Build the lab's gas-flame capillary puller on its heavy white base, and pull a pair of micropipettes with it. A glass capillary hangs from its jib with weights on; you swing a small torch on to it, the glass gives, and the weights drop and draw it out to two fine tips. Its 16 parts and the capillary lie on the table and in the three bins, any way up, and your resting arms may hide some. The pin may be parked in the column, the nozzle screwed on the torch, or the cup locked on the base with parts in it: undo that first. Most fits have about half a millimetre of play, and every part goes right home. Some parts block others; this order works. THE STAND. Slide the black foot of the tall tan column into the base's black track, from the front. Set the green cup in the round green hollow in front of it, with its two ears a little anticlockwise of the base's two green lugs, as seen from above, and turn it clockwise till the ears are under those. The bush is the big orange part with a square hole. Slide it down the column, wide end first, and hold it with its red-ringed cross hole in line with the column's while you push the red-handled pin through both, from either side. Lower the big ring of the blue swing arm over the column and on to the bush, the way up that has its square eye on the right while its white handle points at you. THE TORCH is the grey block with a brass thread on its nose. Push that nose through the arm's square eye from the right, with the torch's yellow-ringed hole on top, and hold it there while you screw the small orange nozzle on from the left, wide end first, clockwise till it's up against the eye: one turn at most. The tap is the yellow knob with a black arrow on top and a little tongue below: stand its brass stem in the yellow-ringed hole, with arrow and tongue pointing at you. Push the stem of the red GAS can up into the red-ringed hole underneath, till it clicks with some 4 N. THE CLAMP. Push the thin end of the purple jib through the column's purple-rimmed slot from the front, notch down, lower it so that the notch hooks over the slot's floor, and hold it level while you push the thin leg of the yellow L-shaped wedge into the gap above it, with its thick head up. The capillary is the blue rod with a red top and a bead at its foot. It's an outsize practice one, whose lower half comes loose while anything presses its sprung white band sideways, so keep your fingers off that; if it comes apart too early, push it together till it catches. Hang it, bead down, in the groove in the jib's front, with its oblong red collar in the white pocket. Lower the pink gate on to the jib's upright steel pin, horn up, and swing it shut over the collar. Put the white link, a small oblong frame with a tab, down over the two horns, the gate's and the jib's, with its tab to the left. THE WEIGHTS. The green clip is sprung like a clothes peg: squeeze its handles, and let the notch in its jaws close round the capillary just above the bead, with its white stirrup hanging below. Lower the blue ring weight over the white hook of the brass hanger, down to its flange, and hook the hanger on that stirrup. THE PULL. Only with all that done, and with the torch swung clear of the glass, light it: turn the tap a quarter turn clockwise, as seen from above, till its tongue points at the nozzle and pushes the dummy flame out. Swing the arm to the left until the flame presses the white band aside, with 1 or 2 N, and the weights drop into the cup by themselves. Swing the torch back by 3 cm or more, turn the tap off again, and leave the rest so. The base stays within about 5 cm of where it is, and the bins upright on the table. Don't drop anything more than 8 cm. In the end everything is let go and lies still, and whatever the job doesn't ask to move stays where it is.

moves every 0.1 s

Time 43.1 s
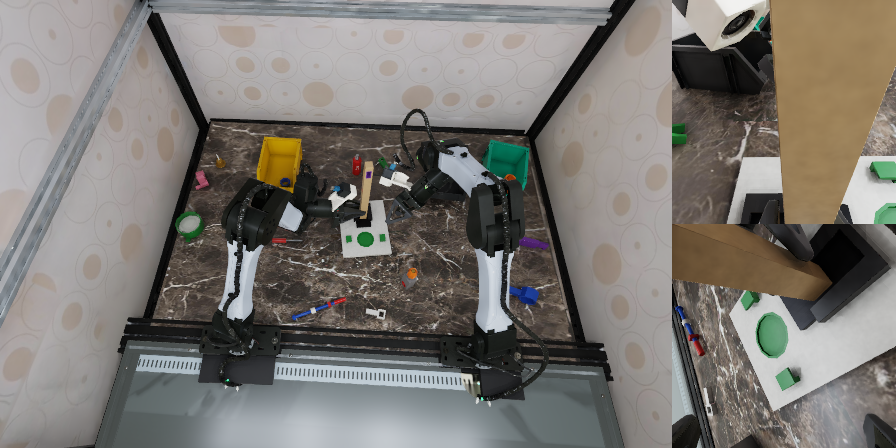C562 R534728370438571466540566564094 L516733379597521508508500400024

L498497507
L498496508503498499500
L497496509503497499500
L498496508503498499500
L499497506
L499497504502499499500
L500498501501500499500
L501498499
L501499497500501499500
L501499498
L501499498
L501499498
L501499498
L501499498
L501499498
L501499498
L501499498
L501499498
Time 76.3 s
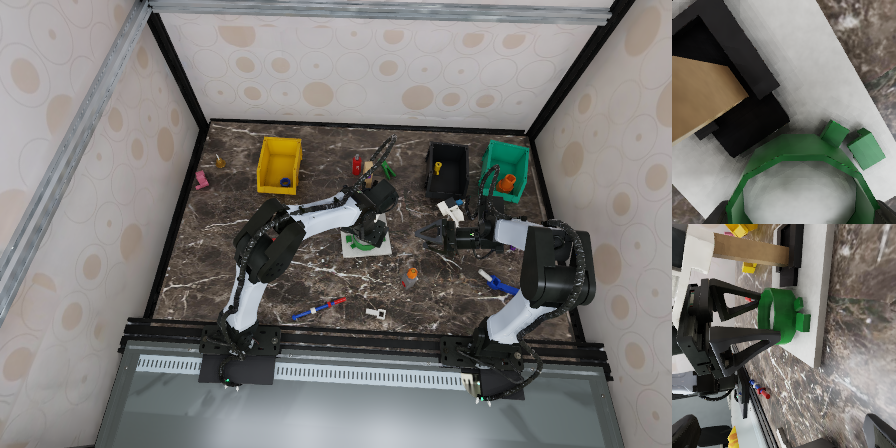C562 R552726352409539515541591510094 L518738360514597519588496453074

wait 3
L500501500
L500502499
L500503499
L499504499
L498504499
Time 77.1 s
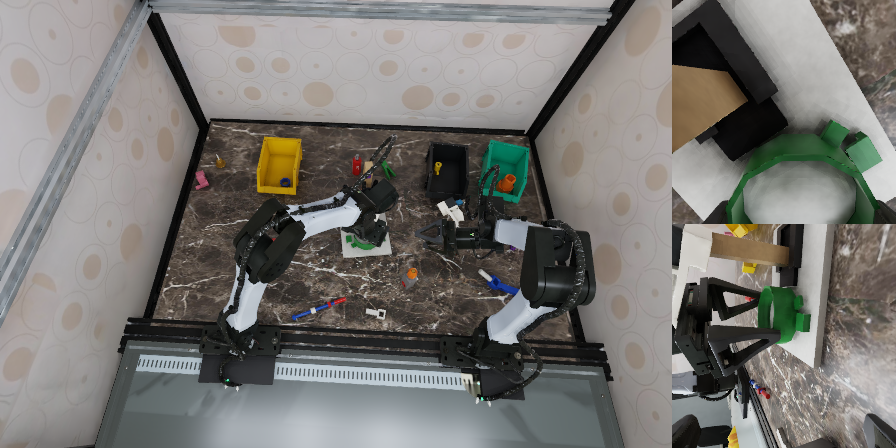C562 R552726352409539515541591510094 L518737361515597520588496453074

L497505499
L496505499
L496505500
L495506500
L495506500
L495506500
L495506500499499501490
L496506499
L496507498
L497506497
L497506496
L497506496
L497506497
L497506497
L497506497
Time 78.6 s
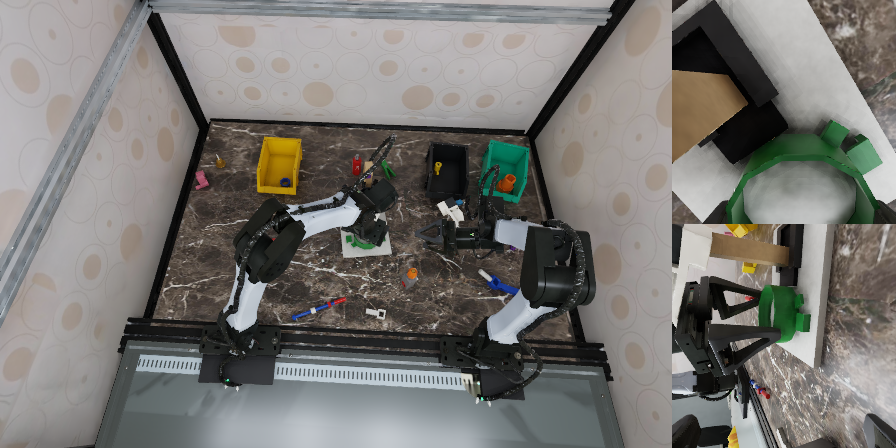C562 R552726352409539515541591510094 L518738361516597520588496452074

L498506497
L498504497
L498504497
L498504497
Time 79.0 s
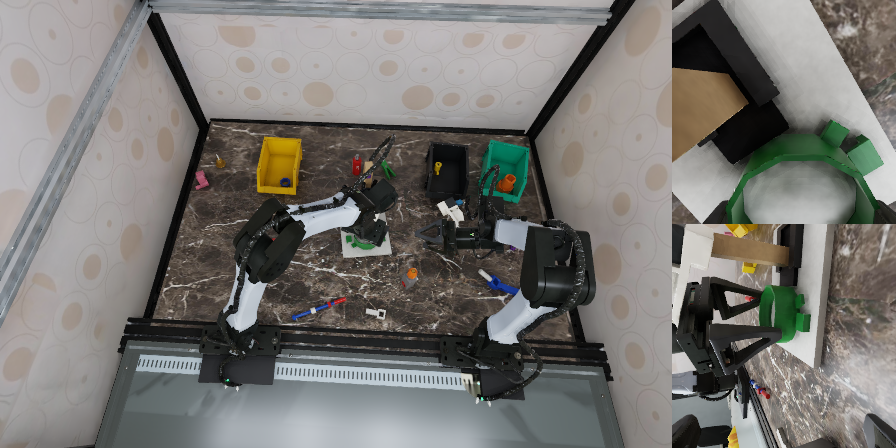C562 R552726352409539515541591510094 L518738361516597520588495453074

L496500495
L495496494499500503490
L495491494
L494487495
L495487496499500502490
